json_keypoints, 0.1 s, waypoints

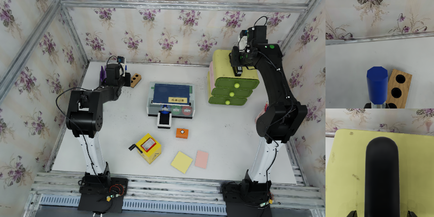R 533 -266 261, 65 4 -76, 7 -100 1, 46. L 554 282 113, 88 -8 -46, -10 -100 -1, 10. Camera -157 49 885, 54 2 -84, 5 -100 1
{"right": {"points": [454.5, -270.6, 351.5, 530.6, -232.7, 260.6, 535.3, -298.3, 261.0]}, "left": {"points": [448.5, 292.0, 168.9, 553.0, 266.9, 113.4, 555.9, 297.0, 113.6]}}

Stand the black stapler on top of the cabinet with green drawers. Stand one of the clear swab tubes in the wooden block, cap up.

{"right": {"points": [421.0, -264.2, 389.4, 497.5, -225.9, 299.1, 502.3, -291.8, 299.3]}, "left": {"points": [471.7, 267.6, 163.6, 583.0, 246.2, 122.8, 585.0, 266.1, 122.9]}}
